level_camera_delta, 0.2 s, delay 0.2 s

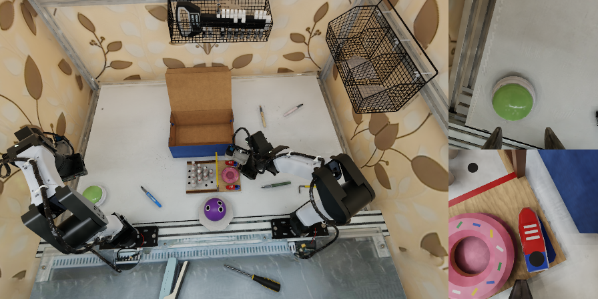R 59 865 384, -47 86 20, 39 0 92, 0. L -507 744 310, -7 99 16, 92 0 39, 38. Camera 889, -1 88 48, 100 1 0

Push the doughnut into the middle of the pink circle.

R491496510500500501500 L500500500500500500501
